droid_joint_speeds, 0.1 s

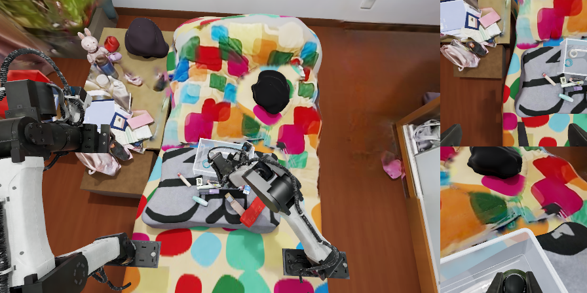R joints 46 147 77 5 58 62, 413 -88 79, 76 -43 -48, -50 -87 0, 20. L joints 13 77 98 -84 6 11, 276 352 478, 45 -1 -89, -1 -100 0, 94. Camera 26 17 1016, 41 1 -91, 5 -100 1

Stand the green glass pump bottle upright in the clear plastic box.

[0.00, -0.01, -0.02, 0.08, -0.02, -0.09, 0.65, 0.00, 0.00, 0.00, 0.00, 0.00, 0.00, 0.00]
